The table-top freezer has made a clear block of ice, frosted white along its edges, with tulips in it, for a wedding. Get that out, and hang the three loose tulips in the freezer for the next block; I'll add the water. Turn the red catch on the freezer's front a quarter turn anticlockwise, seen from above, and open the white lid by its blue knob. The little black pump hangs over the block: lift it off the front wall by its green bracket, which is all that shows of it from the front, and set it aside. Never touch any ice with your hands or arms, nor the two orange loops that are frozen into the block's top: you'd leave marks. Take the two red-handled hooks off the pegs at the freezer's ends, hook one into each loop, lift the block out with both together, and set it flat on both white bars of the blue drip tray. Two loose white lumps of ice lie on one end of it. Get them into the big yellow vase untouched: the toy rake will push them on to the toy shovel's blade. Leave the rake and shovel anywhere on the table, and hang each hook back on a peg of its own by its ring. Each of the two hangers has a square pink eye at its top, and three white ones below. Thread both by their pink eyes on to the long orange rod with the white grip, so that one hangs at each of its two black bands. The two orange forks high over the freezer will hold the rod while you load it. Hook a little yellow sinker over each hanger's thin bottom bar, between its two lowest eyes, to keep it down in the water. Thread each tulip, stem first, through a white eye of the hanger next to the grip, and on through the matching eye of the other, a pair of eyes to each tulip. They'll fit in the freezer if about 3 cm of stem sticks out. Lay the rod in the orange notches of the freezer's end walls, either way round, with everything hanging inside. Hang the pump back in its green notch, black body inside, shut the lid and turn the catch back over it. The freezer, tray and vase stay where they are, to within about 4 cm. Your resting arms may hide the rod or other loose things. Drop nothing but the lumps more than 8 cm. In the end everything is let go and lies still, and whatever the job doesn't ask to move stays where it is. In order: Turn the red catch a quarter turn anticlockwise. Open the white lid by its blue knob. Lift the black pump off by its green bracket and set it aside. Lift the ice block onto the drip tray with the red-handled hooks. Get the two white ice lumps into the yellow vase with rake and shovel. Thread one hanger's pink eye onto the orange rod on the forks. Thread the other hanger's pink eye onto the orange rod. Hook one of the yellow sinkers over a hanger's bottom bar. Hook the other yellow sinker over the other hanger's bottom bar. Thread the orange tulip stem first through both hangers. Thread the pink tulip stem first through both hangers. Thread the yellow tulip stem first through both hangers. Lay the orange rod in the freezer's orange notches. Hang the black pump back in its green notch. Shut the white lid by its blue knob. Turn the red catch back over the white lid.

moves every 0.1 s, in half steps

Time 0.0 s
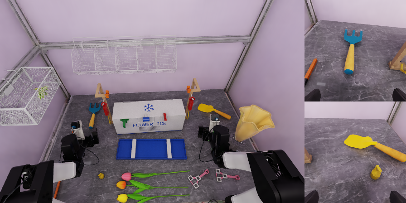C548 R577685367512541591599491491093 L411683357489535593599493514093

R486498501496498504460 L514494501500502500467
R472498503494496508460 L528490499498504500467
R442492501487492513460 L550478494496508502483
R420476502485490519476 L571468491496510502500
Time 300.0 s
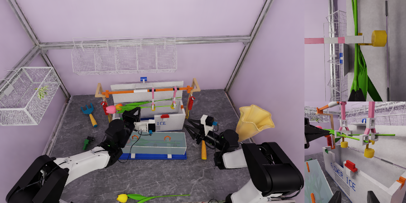C548 R539659353418491557557500582035 L483645366535501594498600500002

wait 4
L504498500
L508498500
L518498501500498498499
L524500499
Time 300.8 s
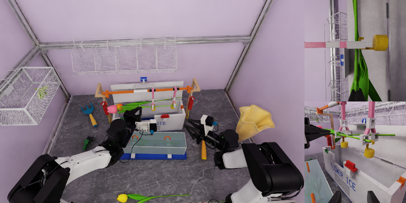C548 R539659353418491557557500582035 L485644366535501594498600500002

L518500501
L512498501498496500499
L508496502
L514498501
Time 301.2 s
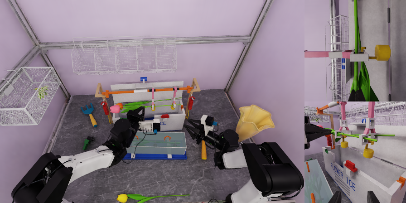C548 R539659353418491557557500582035 L488643366535500594498600500002

L516506501498496500499
L514508501
L512506503
L506502502
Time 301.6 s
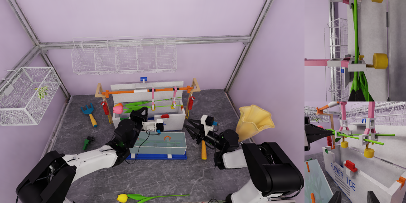C548 R539659353418491557557500582035 L491644366534501594498600500002

hold
hold
hold
hold
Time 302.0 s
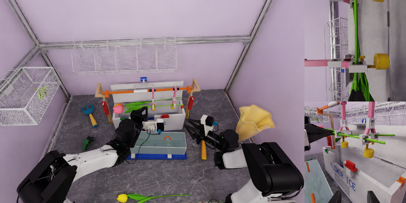C548 R539659353418491557557500582035 L491644366533501594498600500002

hold
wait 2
L500502500498500500525
L500502500498500500525
L500500500500500500517
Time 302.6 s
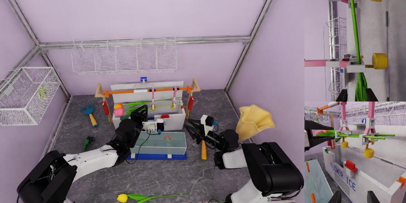C548 R539659353418491557557500582035 L491645366533502594498600499026

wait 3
L500498498
L500498498
L493498478
L484498457
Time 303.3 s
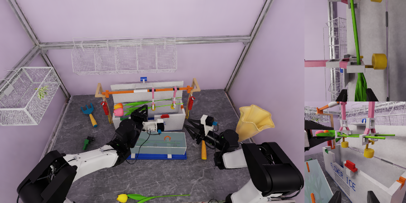C548 R539659353418491557557500582035 L491645365533502594497600499026

L487500443492500500500
L489496441488502497500
L504498460474504495500
L515520477458504496500
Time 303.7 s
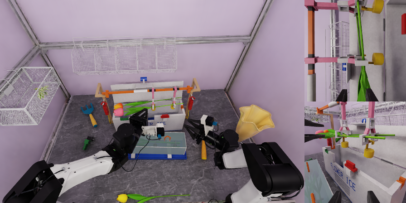C548 R539659353418491557557500582035 L492643358535506593500600493026

L521538483446504499500
L525536477442504499500
L522548459440504499500
L517560445438506499500
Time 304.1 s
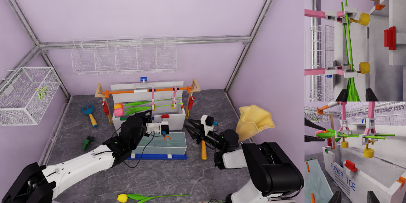C548 R539659353418491557557500582035 L496645357536525590502596473026

L516572427438506499500
L512574417440506499500
L507554430454504500500
L503550430458504498500
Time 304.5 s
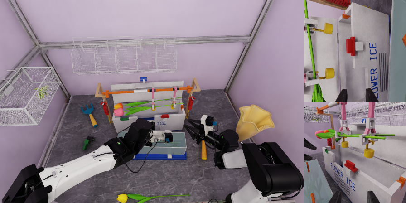C548 R539659353418491557557500582035 L500657347538550578500584446026

L501548430462502498500
L504548424462504498500
L504552416462504498500
L498556414460502500500
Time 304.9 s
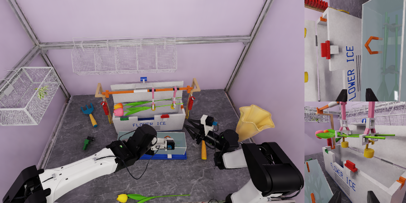C548 R539659353418491557557500582035 L503664338539562568500574432026

L492560414460500502500
L487564407456500504500
L481568403454498506500
L477564405456498508500
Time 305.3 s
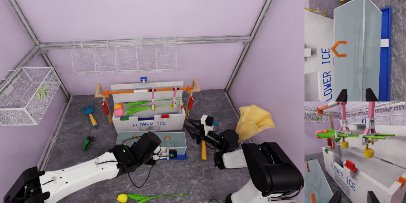C548 R539659353418491557557500582035 L504671326539573556500561420026

L475562401455498510500
L473558399453498510500
L473552407457498510500
L469548402455496512500
